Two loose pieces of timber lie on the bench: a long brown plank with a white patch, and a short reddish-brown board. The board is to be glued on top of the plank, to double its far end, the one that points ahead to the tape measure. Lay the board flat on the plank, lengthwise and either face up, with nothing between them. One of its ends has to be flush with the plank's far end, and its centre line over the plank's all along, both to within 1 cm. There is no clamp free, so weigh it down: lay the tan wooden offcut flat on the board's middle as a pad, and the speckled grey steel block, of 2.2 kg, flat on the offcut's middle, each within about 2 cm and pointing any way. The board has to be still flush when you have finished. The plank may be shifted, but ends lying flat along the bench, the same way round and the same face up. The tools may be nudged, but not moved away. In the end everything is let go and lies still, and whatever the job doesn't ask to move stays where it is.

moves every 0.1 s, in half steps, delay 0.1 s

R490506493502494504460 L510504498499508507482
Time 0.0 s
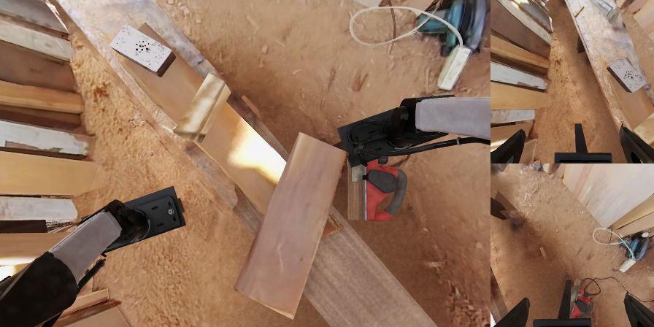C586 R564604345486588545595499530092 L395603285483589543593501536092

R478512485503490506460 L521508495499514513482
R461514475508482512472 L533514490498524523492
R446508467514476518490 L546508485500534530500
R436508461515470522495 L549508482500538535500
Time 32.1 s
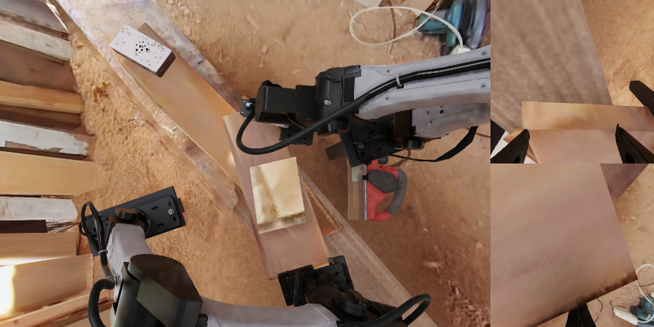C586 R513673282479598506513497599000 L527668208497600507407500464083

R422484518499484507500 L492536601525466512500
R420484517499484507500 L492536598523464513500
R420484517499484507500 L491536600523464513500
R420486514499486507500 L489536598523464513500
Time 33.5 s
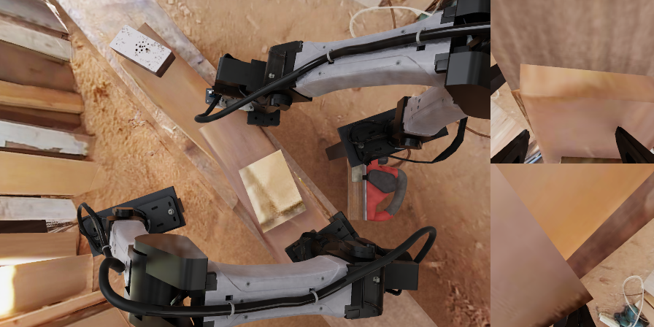C586 R499675289483599505503496600000 L529667223493599508419499441083

R518466484499500504500 L511466467504508498500
R520462475499498507500 L515480448507510501500
R525468466497498506500 L516496444509510502500
R528480458496500504500 L516506444510508504500
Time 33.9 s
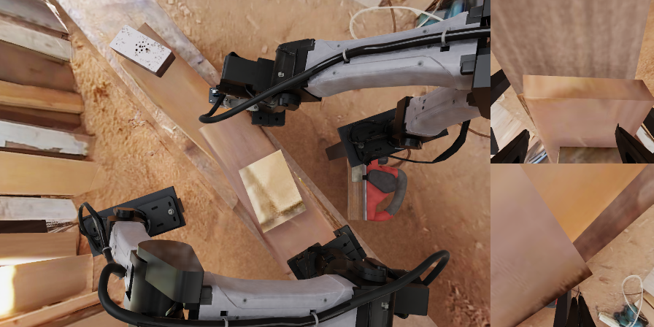C586 R502671288481598505502495600000 L531663215494599509415500448083

R526484456496502504500 L513504447512504505500
R526488453496502504500 L515510454510502501500
R525488455496504507500 L515518460508502500500
R518490468497504506500 L508518480508498500500
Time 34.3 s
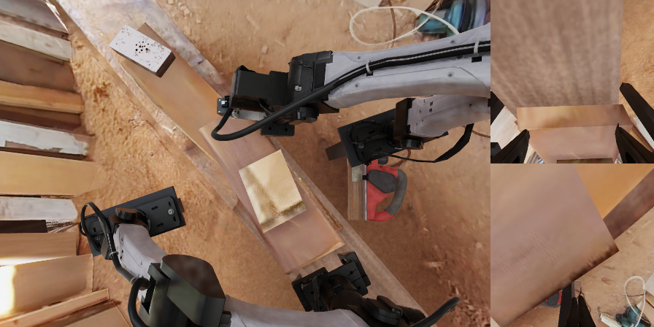C586 R506669282479598504501497600000 L532665205491599512412498453083

R512494475497504506500 L504522496506496500500
R505498480499504504500 L502524507507494498500
R505502480499504504500 L499528513506494500500
R503500481500504506500 L489532515507494504500
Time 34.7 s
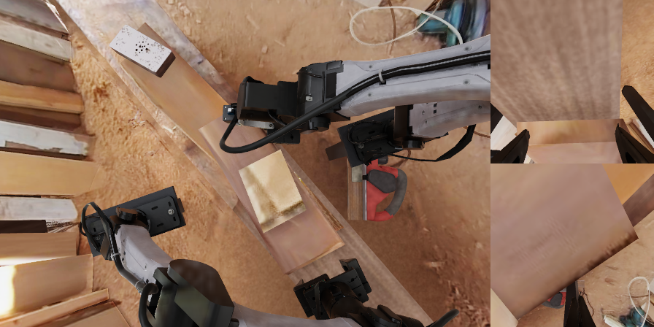C586 R507670279477597503502498600000 L534668203493599513412500453083

R503498484 L488530513504494504500
R502500486 L488528516504494504500
R500502492 L487526518504494504500
R501504493 L490524517506494503500
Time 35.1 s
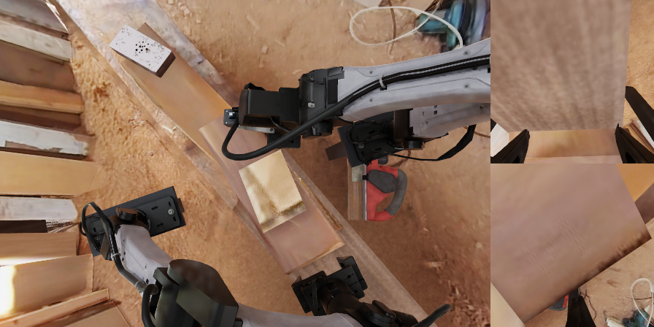C586 R506670277475597502503498600000 L533671204492599513412500453083

R503506494 L490522517506496503500
R504504493 L491514516506496503500
R505504494 L492510515506496503500
R505502494 L494506513504496501500
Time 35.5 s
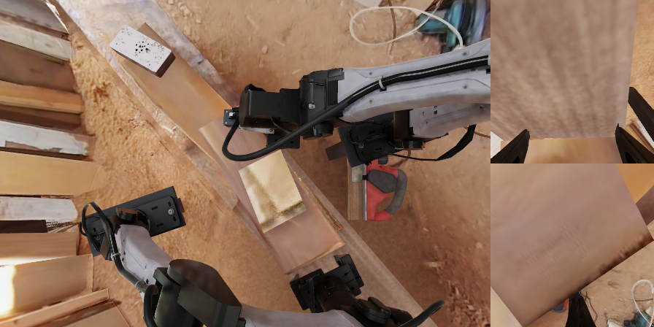C586 R506671277475597502503498600000 L532673204492599514412499453083

R504502496 L494506513504496501500
R504502496 L494506513504496501500
R504502496 L494504513504496501500
R504502496 L494504513504496501500
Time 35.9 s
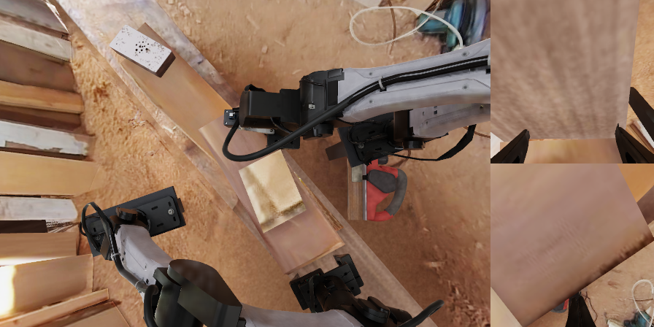C586 R506671277475597503503498600000 L532674204492599514412499453083

R504502496 L494504513504496501500
R504502496 L494504513504496501500
R504500496 L494504513504496501500
L494502513504496501500
L498500511
L499498510
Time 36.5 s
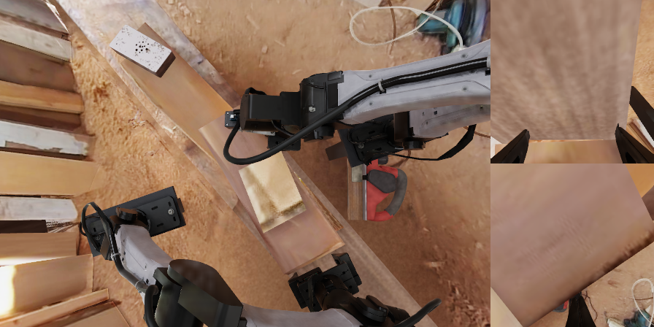C586 R507671277475597503503498600000 L532674204491599515412499453083

L500498508
L500498508
L500498508
L500498508
L500498508
L499498507
L500498506
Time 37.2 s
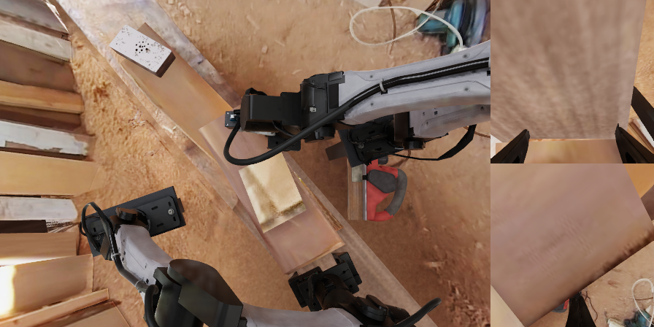C586 R507671277475597503504498600000 L532674205491598515412500453083

L499498504
L499498504
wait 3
R499498499 L495500509500498500500
R494496497499500499500 L491502516497498500500
R487496502 L488498525497496500500
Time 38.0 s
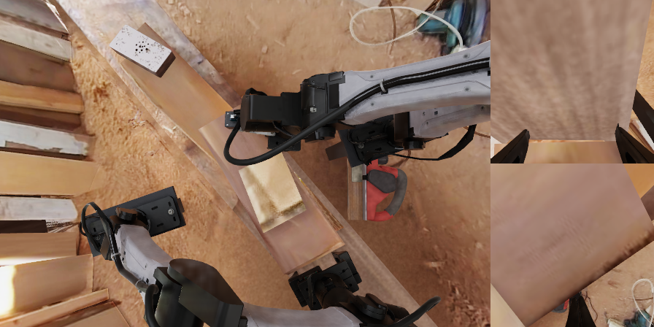C586 R507671276475597503504498600000 L532676205492599514412500452083

R481496509 L485492532
R471494517 L482492541501494501500
R464494522 L479492543503494503500
R467492519 L483492536503494503500
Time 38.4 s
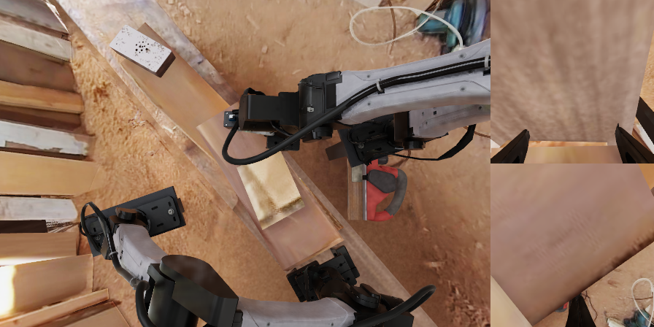C586 R506671277476597504504497600000 L531676207493599512413500450083

R470494518 L483492533503496503500
R471494517 L485492532504496501500
R470494518497496500500 L485492532506496503500
R471494514 L486494530506496503500
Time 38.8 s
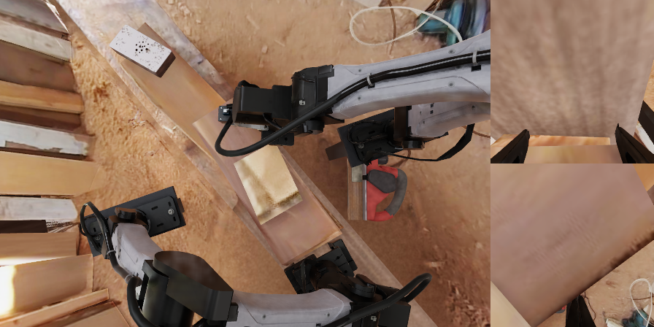C586 R504671280476597504504497600000 L530675210493599511414500449083

R472494513 L485494532506496503500
R472496513 L483494533506496503500
R474496514 L485494535504496504500
R478494510 L487494529504496504500
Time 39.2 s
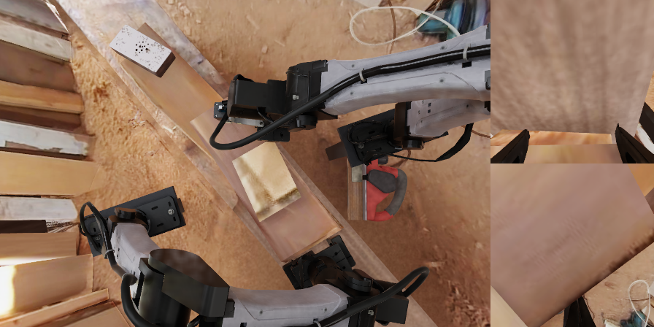C586 R501671281476597504503497600000 L529675212493599510415500447083

R480494507 L488494525506498503500
R482494505 L488494522506498503500
R482496505 L488494522507498504500
R483496504 L487494520507498504500
R483496504 L488494522507498504500
R483496504 L488494522507498504500
R482494505 L488494522507498504500
R483494504 L488494522507498504500
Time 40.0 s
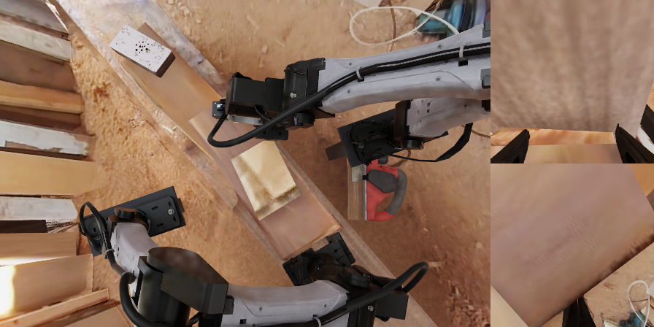C586 R501671282476597504503497600000 L529675213493599510415500447083

R485494502 L488494522507498504500
R486496501 L490494520507498504500
R486494501 L490494520507498504500
R486494501 L490494520507498504500
R486494501 L490494520507498504500
R486496501 L490494520507498504500
R486494501 L490494520507498504500
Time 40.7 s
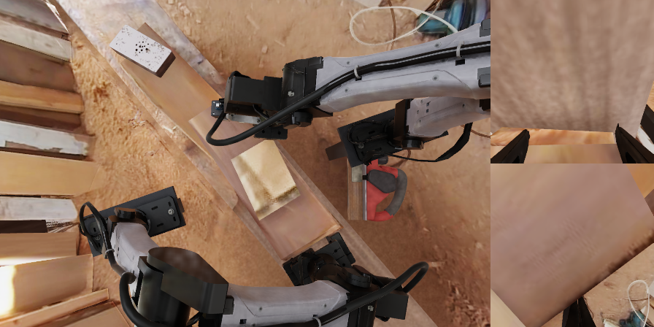C586 R501671282477597504503497600000 L529675213493599510415500447083

R487496502 L490494520507498504500
R487494499 L490494520507498504500
R487496499 L490494520506498503500
R487496499 L490494520507498504500
R489496501 L490494520507498504500
R489496501 L490494520507498504500
R489496501 L490494520507498504500
R489496501 L490494520506498503500
R487496499 L490494520507498504500
R490496499 L488494519507498504500
R490496499 L490494520507498504500
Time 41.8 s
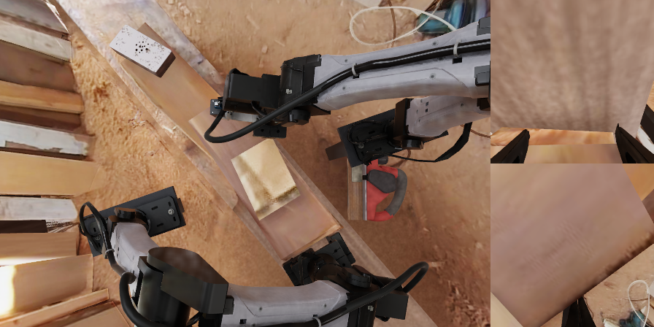C586 R500671283477597503503497600000 L529675213493599510415500447083

R491496498 L490494520507498504500
R491496498 L500480494497500500500
R491496498 L508466470490502496500
R491496498 L508466470490502496500
R491496498 L512460478496500496500
R491496498 L513452485498498496500
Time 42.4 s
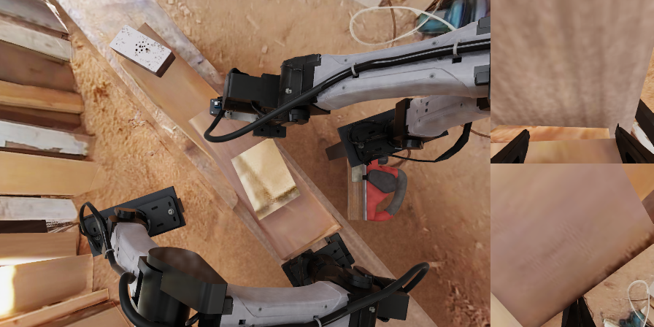C586 R500671283477597503503497600000 L528674212491599509415497447083

R493496496 L512460490498498493500
R493496496 L517472491498500490500
R493496496 L507484504501500493500
R493496496 L498490517506500497500
